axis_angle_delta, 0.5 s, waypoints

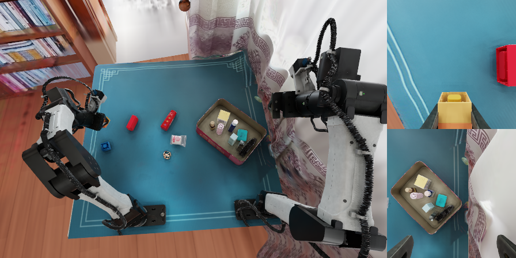R 273 -267 307, 46 3 -89, 1 -100 -3, 94. L 377 385 75, 36 -19 -91, -39 -92 3, 31. Camera -2 19 816, 39 -1 -92, -6 -100 -1

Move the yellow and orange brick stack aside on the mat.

left position: 6.3 3.9 -1.1; rotation: 0.09 -0.15 0.98 9.7; gripper: 2.0
